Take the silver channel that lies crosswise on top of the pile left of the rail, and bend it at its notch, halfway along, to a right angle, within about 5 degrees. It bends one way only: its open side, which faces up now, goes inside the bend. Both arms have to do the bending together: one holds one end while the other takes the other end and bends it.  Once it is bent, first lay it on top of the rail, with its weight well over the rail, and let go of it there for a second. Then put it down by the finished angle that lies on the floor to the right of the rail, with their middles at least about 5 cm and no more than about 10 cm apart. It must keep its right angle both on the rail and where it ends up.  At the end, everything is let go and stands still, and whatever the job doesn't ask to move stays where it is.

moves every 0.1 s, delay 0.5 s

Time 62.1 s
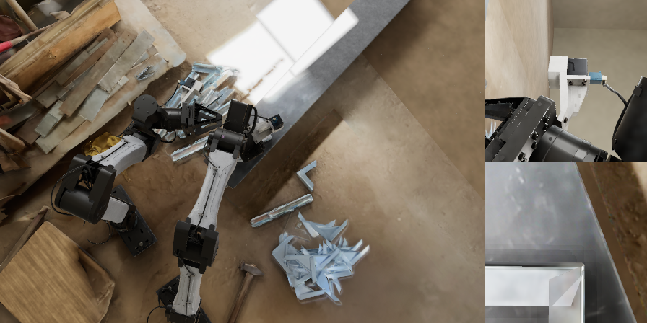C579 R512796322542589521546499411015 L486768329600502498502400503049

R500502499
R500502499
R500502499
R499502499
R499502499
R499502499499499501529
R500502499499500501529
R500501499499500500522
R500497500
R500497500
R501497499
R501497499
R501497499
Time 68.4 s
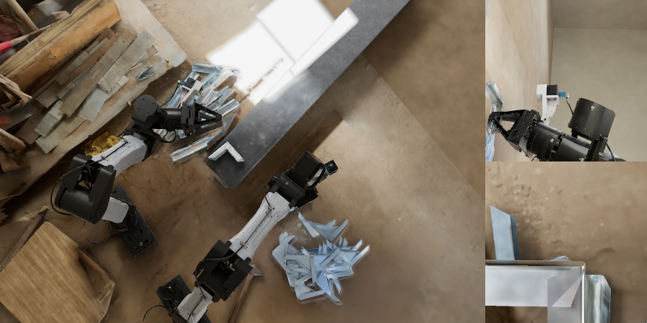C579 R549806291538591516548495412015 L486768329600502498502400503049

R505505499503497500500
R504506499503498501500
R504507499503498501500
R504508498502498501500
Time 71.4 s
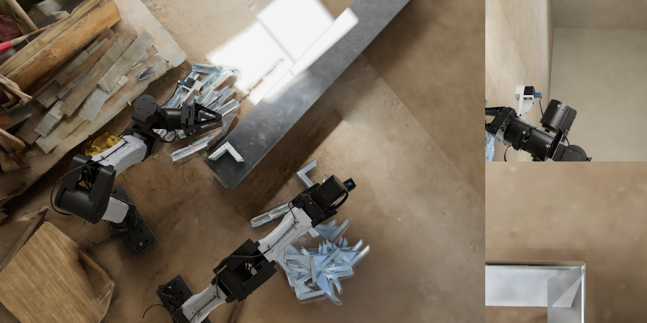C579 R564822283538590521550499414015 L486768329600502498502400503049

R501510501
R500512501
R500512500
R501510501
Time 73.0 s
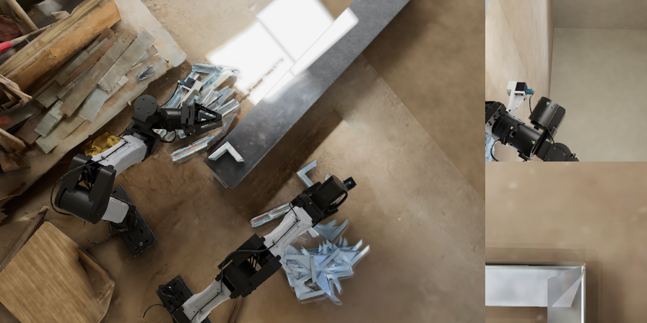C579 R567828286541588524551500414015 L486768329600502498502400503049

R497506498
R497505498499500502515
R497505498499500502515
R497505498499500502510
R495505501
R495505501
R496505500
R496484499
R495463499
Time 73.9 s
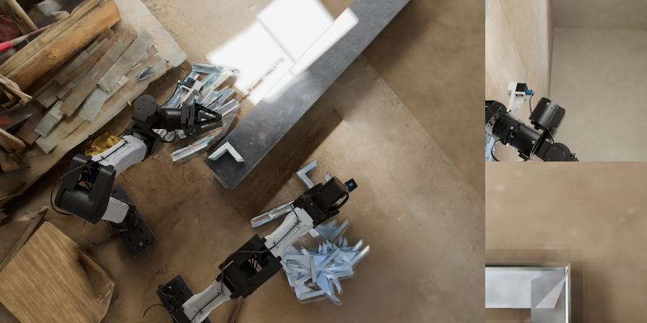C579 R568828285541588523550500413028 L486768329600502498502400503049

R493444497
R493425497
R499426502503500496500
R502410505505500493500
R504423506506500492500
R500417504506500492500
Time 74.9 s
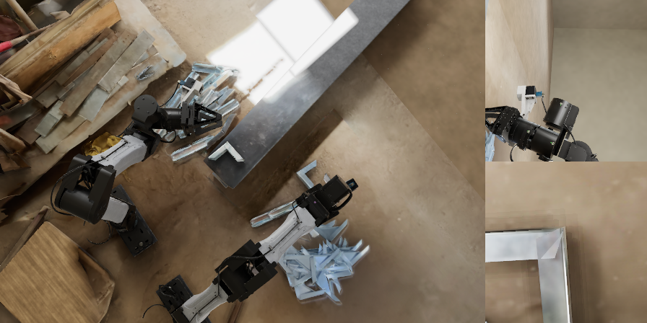C579 R564819282533593518551499414029 L486768329600502498502400503049

R506453509507500491500
R507453510507500491500
R507455509507500491500
R506463507506500492500
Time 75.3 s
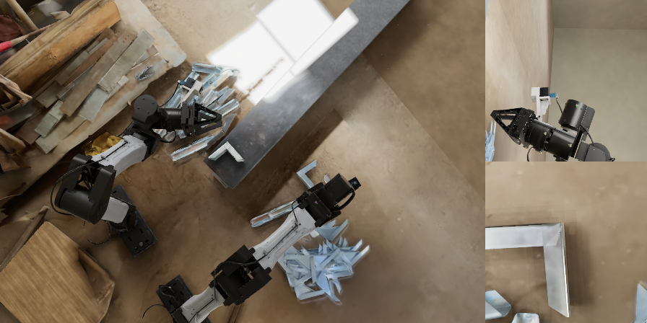C579 R563811281532593518551499414029 L486768329600502498502400503049

R503478503503500495500
R502494500
R502504500
R502506499
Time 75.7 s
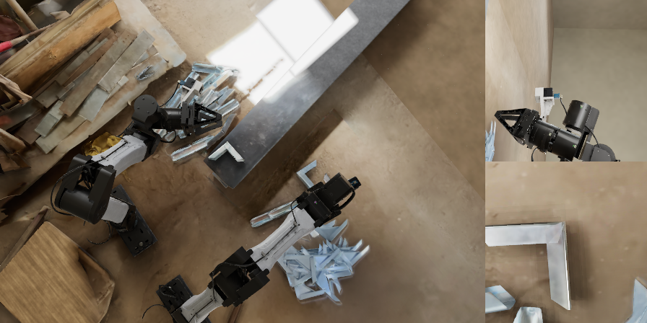C579 R563807282534592519551499414029 L486768329600502498502400503049

R501506500
R501506500
R501506500
R501506500
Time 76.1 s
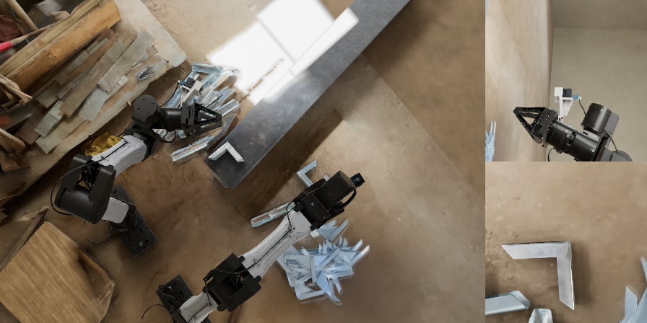C579 R564798283539589524551500414029 L486768329600502498502400503049

R501506500
R500506500
R500506500
R500505500
R500504499
R499501500
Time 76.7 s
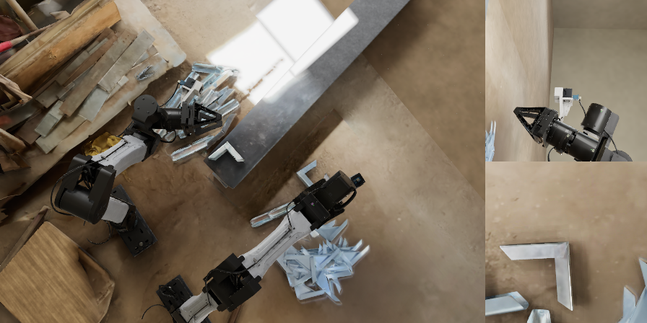C579 R564798283540589523551500414029 L486768329600502498502400503049

R499500500
hold
hold
hold
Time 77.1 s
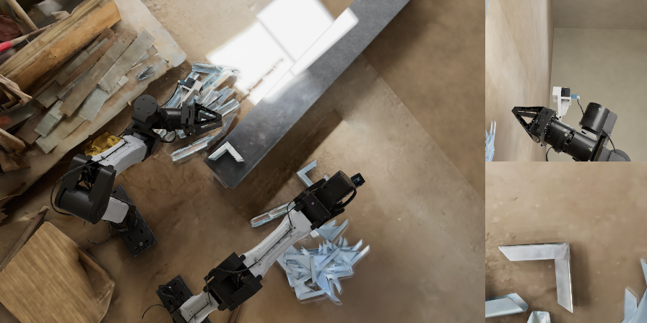C579 R564799283539589523551500414029 L486768329600502498502400503049

hold
hold
hold
hold
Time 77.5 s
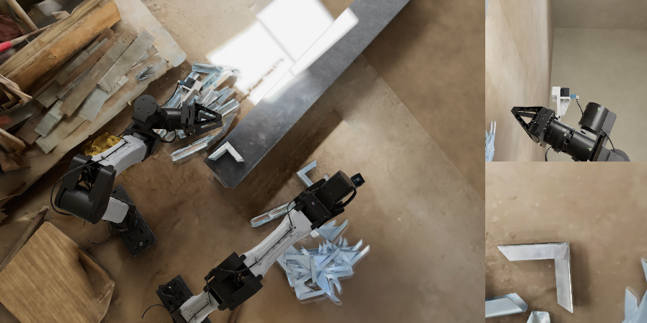C579 R564799283539589523551500414029 L486768329600502498502400503049

hold
hold
hold
hold
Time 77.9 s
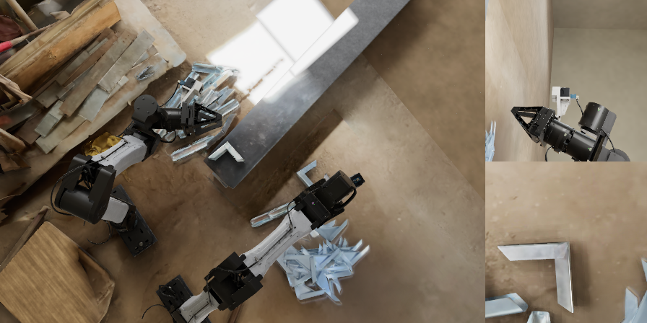C579 R564799283539589523551500414029 L486768329600502498502400503049

done
